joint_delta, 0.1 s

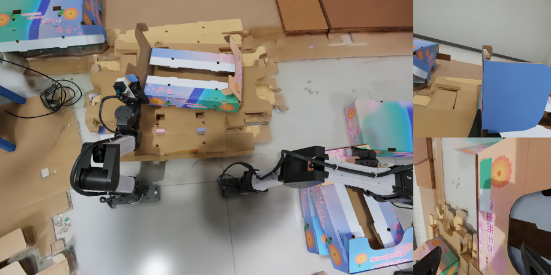R joints -106 104 101 -87 -44 -14, 22 -579 240, 67 -20 -72, -74 -5 -68, 91. L joints -8 84 24 68 -1 -14, 406 178 244, 98 -11 15, -14 -96 25, 3. Camera -151 -29 1017, 36 -6 -93, -8 -100 3

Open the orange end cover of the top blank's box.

R505498490510499508501 L500495502491495500497
